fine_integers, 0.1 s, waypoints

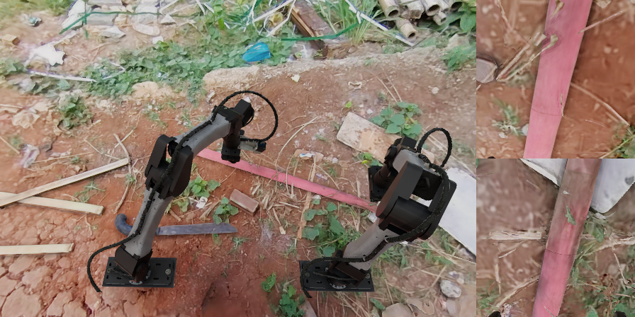R 274 -456 141, 5 -5 -100, -99 13 -6, 69. L 420 19 139, 12 -7 -99, -98 13 -12, 73. Camera -116 -10 1044, 49 2 -87, 2 -100 -1
27436,-45633,14131,-20703,23520,-1063,6862,41990,1860,13870,-20338,23309,-1999,7262

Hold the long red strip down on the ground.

27005,-46256,12272,-19101,24922,-270,6820,41624,516,11681,-18841,24722,-719,7220
